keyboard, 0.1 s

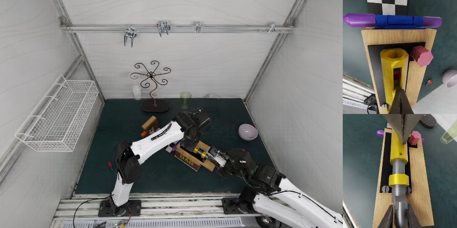R 212 708 310, -47 67 58, 58 -26 77, 19. L 116 693 384, 22 96 19, 55 -28 79, 0. Camera 887, 1 76 65, 100 -1 0

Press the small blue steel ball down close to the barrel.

R> a2 w2 x6
